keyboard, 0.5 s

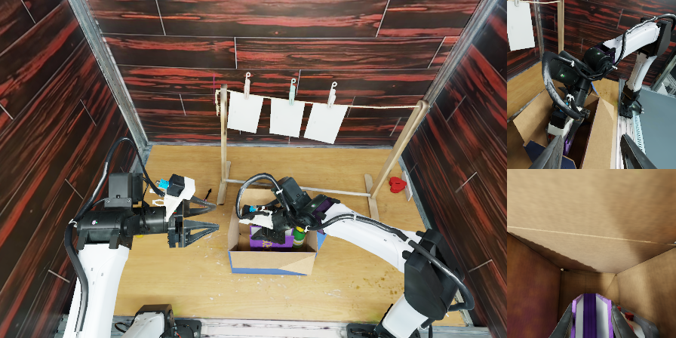R 4 733 348, -69 72 3, 4 0 100, 32. L -92 523 283, 96 20 17, 21 -18 -96, 56. Camera 893, 0 78 63, 100 0 0

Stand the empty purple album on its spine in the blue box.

R> a1 r6 s2 i1 x11
